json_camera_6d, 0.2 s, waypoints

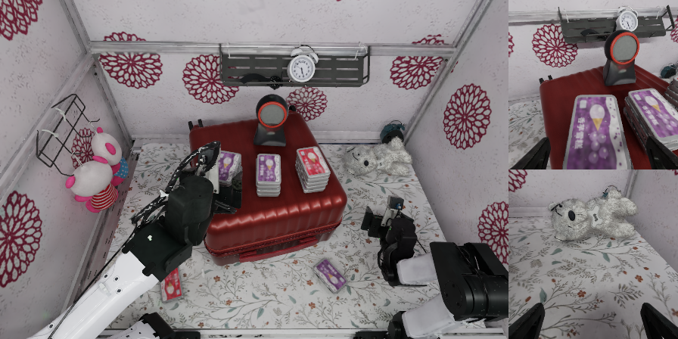R 410 136 923, 21 -52 83, 98 13 -16, 92. L -79 8 669, 21 -57 79, 98 17 -13, 89. Camera 879, 1 -64 -77
{"right": {"position": [0.410, 0.136, 0.923], "rotation": [0.025, -0.844, -0.536, 0.977, 0.133, -0.164], "gripper": 0.092}, "left": {"position": [-0.079, 0.008, 0.669], "rotation": [0.064, -0.802, -0.593, 0.976, 0.174, -0.131], "gripper": 0.089}}

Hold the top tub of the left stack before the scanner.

{"right": {"position": [0.410, 0.136, 0.923], "rotation": [0.025, -0.844, -0.536, 0.977, 0.133, -0.164], "gripper": 0.092}, "left": {"position": [-0.080, 0.011, 0.678], "rotation": [0.077, -0.806, -0.587, 0.975, 0.185, -0.126], "gripper": 0.088}}
